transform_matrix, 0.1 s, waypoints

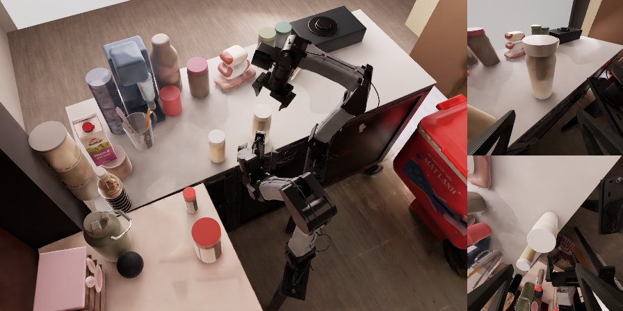R 217 -239 248, 18 -1 -98, -94 31 -17, 92. L 218 -125 117, 5 -94 -35, -100 -6 1, 91. Camera 125 590 1209, 14 -51 -85, -96 -26 0
right matrix: -0.305 -0.935 0.179 0.217 -0.951 0.309 -0.006 -0.239 -0.050 -0.172 -0.984 0.248; gripper: 0.092
left matrix: 0.034 -0.998 0.052 0.218 -0.346 -0.061 -0.936 -0.125 0.938 0.014 -0.347 0.117; gripper: 0.091

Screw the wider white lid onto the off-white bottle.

right matrix: -0.305 -0.936 0.178 0.217 -0.951 0.308 -0.011 -0.239 -0.045 -0.172 -0.984 0.248
left matrix: 0.038 -0.998 0.046 0.217 -0.338 -0.056 -0.939 -0.124 0.940 0.020 -0.340 0.117; gripper: 0.092
